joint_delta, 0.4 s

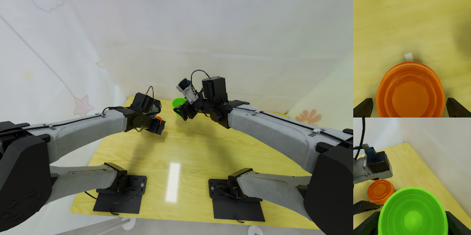R joints 25 76 43 -2 -26 -17, 314 -9 161, 50 70 -51, 81 -58 0, 80. L joints -21 75 36 -23 0 0, 272 125 47, 43 -17 -89, -36 -93 0, 92. Camera -45 -15 575, 57 5 -82, 5 -100 -3

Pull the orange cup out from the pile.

R500500500500500500496 L502499517503504501500
